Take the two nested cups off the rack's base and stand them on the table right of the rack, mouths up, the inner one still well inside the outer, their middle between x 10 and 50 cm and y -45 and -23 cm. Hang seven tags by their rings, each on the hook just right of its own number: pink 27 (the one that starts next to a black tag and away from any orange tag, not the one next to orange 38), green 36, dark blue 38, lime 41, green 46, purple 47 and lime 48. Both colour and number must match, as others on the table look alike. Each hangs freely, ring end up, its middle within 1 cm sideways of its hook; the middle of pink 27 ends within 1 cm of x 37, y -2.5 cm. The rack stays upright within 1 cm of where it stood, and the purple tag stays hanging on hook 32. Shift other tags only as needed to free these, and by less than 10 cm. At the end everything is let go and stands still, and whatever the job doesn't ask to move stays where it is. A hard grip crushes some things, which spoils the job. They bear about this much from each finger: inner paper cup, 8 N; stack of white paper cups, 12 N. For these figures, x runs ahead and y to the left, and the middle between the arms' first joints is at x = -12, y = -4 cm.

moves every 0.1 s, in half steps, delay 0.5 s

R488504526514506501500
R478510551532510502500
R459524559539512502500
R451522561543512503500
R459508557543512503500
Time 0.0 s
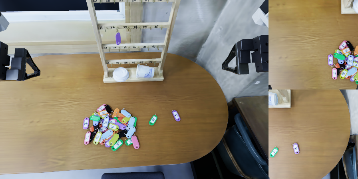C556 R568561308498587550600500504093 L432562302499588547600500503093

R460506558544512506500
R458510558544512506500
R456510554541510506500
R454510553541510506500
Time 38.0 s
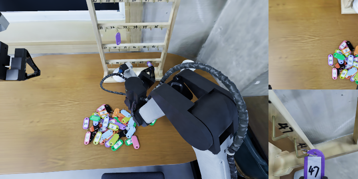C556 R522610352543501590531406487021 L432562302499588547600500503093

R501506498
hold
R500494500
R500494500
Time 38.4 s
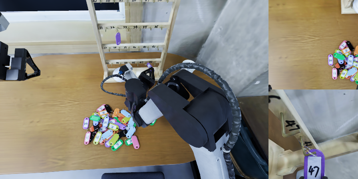C556 R522612352543501590531406486021 L432562302499588547600500503093

R500496500
hold
hold
hold
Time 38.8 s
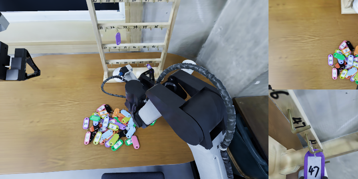C556 R522613352543501590531406486021 L432562302499588547600500503093

hold
hold
hold
hold
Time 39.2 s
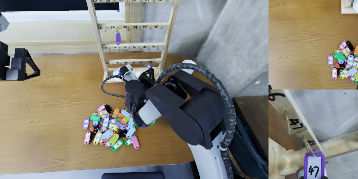C556 R522613352543501590532406485021 L432562302499588547600500503093

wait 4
R497500498500498500519
R496500495500498500519
R497496475502502501513
R499494456503504502500
R489512436490496500500
R476526423478486496500
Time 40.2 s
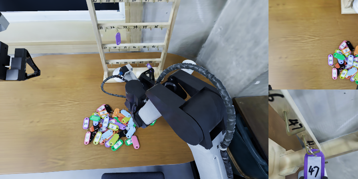C556 R522612352543500590532406485027 L432562302499588547600500503093

R481512443481488498500
R487500455479482501500
R495502461472478501500
R495510451462470501500
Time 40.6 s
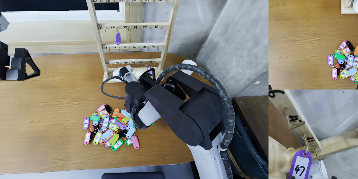C556 R522614350543501590532406486039 L432562302499588547600500503093

R488512447459466501500
R483520444454464500500
R484530439451462498500
R488534437450462497500
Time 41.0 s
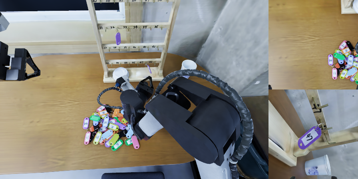C556 R519616340535511593529404500039 L432562302499588547600500503093

R492536435447462497500
R493534437451466498496
R496532439454468497500
R500536434452468496500
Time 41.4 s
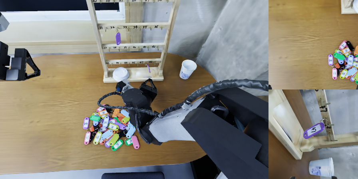C556 R517615335522525594529406518039 L432562302499588547600500503093

R503540431449466494500
R502536428449464494500
R498530428449462494500
R495522428450462497500
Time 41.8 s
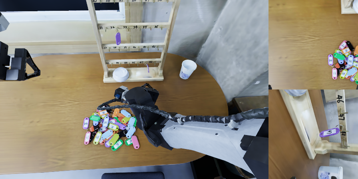C556 R514615329505543590523412541038 L432562302499588547600500503093

R493512431451462498500
R493508431453460499500
R492508428451460498500
R493510424451460498500
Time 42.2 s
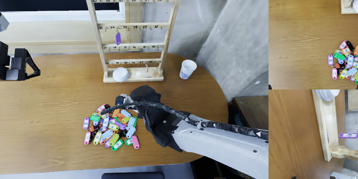C556 R513619320491563577513424564037 L432562302499588547600500503093

R493508424451460498500
R494508422451458498500
R497508422451458498500
R497510419450458497500
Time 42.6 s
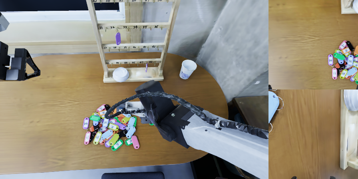C556 R512620313480578560500439579037 L432562302499588547600500503093

R499516416447460497500
R500514414447460497500
R502512416448462498500
R503508427458470498500
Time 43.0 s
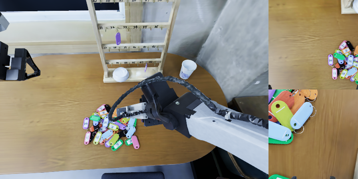C556 R510620307471587540486455588037 L432562302499588547600500503093

R505504431463474499500
R507502435466476499500
R506500439466478499500
R506498444467480500500
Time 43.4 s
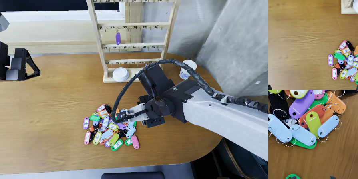C556 R508621301468593519471471591036 L432562302499588547600500503093

R503498447466480499500
R501500450467480497500
R499500452467482497500
R504498452473486499500
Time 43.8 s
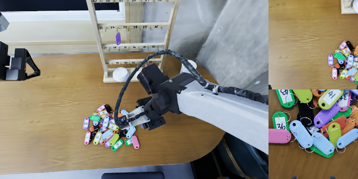C556 R507622296467594503460483590036 L432562302499588547600500503093

R508494453478492499500
R509492456483494499500
R509492462483496499500
R508492463483498499500
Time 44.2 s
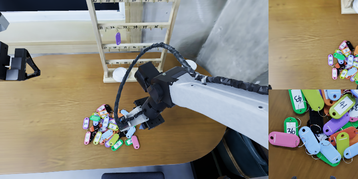C556 R506623294468594490451492587036 L432562302499588547600500503093

R510492465483498499500
R507492468486498499500
R507494478491498498500
R504494485
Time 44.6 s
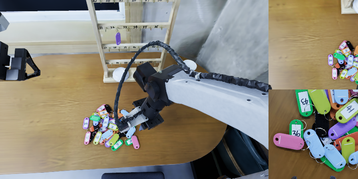C556 R506624293469594487449495586036 L432562302499588547600500503093

R502494494
R501494498
R500496503
R499496504
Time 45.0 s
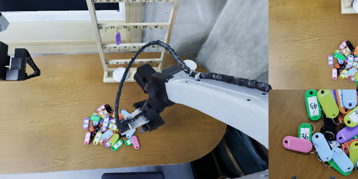C556 R506623289469593481448500585036 L432562302499588547600500503093

R499496504
R498498503
hold
hold
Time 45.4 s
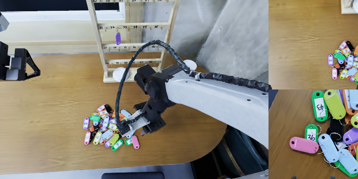C556 R507623288470593479448502585036 L432562302499588547600500503093

hold
R476518499506508499500
R452536496508516499500
R436550491511522499500
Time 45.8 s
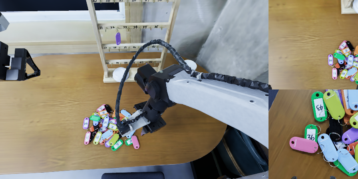C556 R507623288469593480448501585036 L432562302499588547600500503093

R449558481506520495500
R463556482503518492500
R477552484502514491500
R485550483500510490500
R492550484499508489500
R500542487497506490500
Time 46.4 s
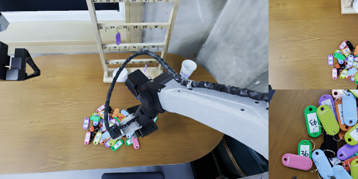C556 R499626285467593484449497586036 L432562302499588547600500503093

R506542489497504490500
R513544490496502489500
R514544488496500489500
R517546488496500489500
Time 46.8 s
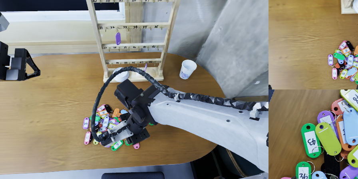C556 R494630282467594486452496588036 L432562302499588547600500503093

R517546488496500489500
R517546488496502489500
R514540488496502489500
R513534490497502490500
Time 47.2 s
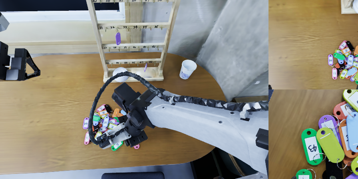C556 R493632281468594486452496588036 L432562302499588547600500503093

R512530491497500490500
R513530493497502490500
R513530493497502490500
R513528493497502490500
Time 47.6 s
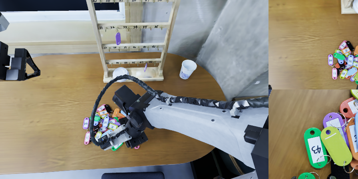C556 R494635281469594485452498588036 L432562302499588547600500503093

R512524491498502493500
R508514496
R504506498
R504506498
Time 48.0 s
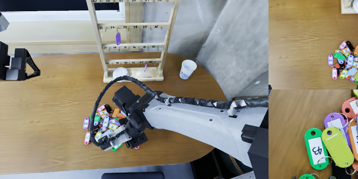C556 R494635281469594485452498588036 L432562302499588547600500503093

R504506498
R504506498
R504506498
R504506498
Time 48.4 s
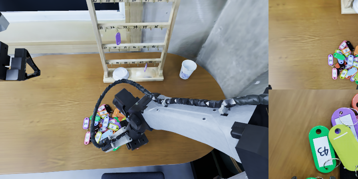C556 R495638280472595484452500588036 L432562302499588547600500503093

R504506498
R504506498
R504506498
R504506498
R507502500
R512498501500500497500
R518498503
R522498507
R519498507
R524498508
R527498508
R528498506
R526498505
R524500506501500498500
R523504503
R523506500
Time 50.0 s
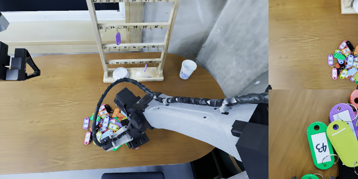C556 R496638281471595484453500588036 L432562302499588547600500503093

R522506501501500496495
R522506501499500494495
R522506501499500494492
R520506503502500494492
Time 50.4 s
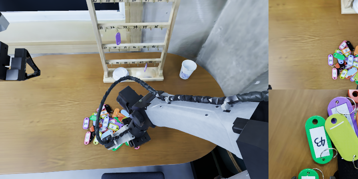C556 R497638282470594484453500588036 L432562302499588547600500503093

R519506505502500494492
R518506503502500494492
R516506502501500496492
R514506501501500496492
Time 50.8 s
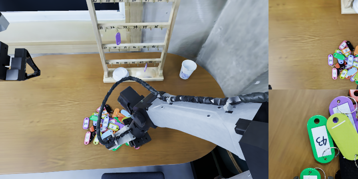C556 R497638281470594484453500588030 L432562302499588547600500503093

R514504501501500496495
R512504501501500496495
R508504499501500496506
R508504499
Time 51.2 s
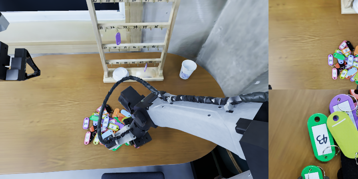C556 R497638281470594484453500588024 L432562302499588547600500503093

R508504499
R508504499
R507504498
R507504498
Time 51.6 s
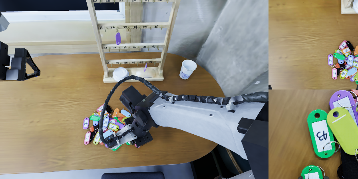C556 R498638282470594484453500588023 L432562302499588547600500503093

R507504498
R507504498
R507504498
R507504498
R507504498
R507504498
R507504498
R496486489495498496500
R485468481493498500500
R474452485486496512500
R461436492480496530500
R479432511487502530500
R504432524494506524500
R504440518498504519500
R515450514503512515500
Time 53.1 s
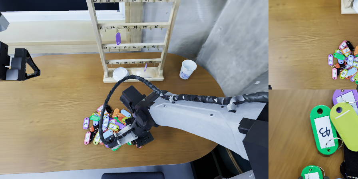C556 R500637281473595483453502588023 L432562302499588547600500503093

R529464515505520509500
R530472513505522506500
R541476519508528503500
R539480518508528503500
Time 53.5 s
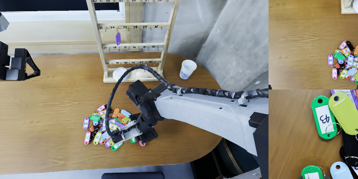C556 R504634283470593480456505590023 L432562302499588547600500503093

R541480519508530503500
R521478519506522505500
R506488522508516509500
R497496520509512512500
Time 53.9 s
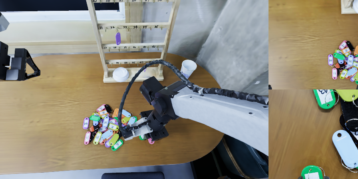C556 R513632285471594485465504594023 L432562302499588547600500503093

R493498519509512515500
R481496521509508515500
R473492522508506516500
R471492518506504515500
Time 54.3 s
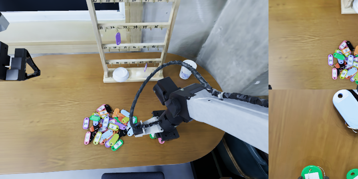C556 R522632286474596491477503597023 L432562302499588547600500503093

R472496514503504515500
R474498510502504514500
R474502510500504513500
R473498512500504513500
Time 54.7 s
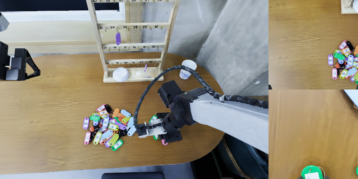C556 R525636286475596492481503598023 L432562302499588547600500503093

R473496512500504513500
R474494510500504513500
R474494510500504513500
R474494510500504513500
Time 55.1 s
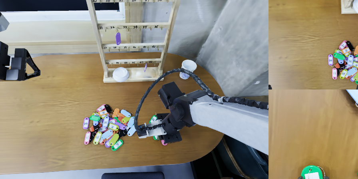C556 R525637286474596493481502598023 L432562302499588547600500503093

R474494510500504513500
R475494509500502513500
R480494507500502510500
R484494505501502508500
R486494505501500506500
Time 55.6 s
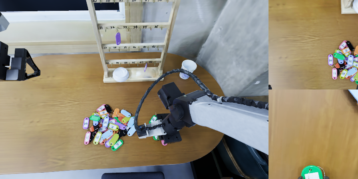C556 R525638286474596493481502598023 L432562302499588547600500503093

R490494503
R494494501
R496494502
R496494502
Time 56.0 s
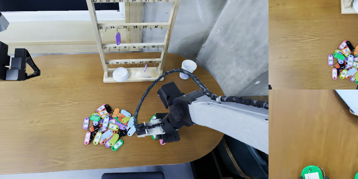C556 R524638287471595493482502598023 L432562302499588547600500503093

R498494503
R498494503
R498494503
R499496502
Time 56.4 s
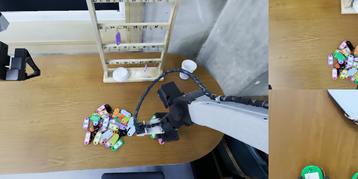C556 R523638287469595494483501599023 L432562302499588547600500503093

hold
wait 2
R485494491500504500500
R469490484500506500500
R470490487500506500500
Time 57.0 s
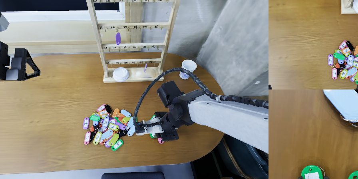C556 R522637288469595494483501599023 L432562302499588547600500503093

R472490491502508501500
R474494498504508501500
R471494498506506502500
R480494503506506502500
R486496505507504500500
R489500501507502500500
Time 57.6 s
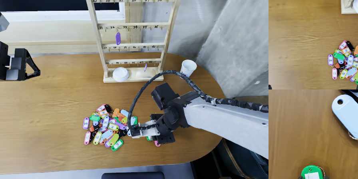C556 R518637285469595492483502598023 L432562302499588547600500503093

R487502497507500500500
R488504496506500499500
R490506493504500498500
R495506494
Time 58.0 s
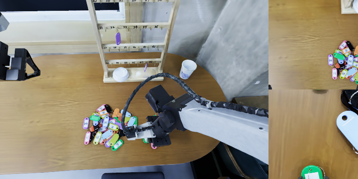C556 R515636283469595492484503599023 L432562302499588547600500503093

R500506497
R503506500
R504506501
R504506501
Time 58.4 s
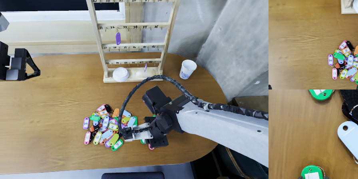C556 R512636282468594492482503598023 L432562302499588547600500503093

R506506502
R506504502
R502500504
hold
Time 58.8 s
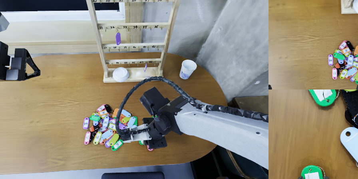C556 R511636281468594491482503598023 L432562302499588547600500503093

hold
hold
hold
hold
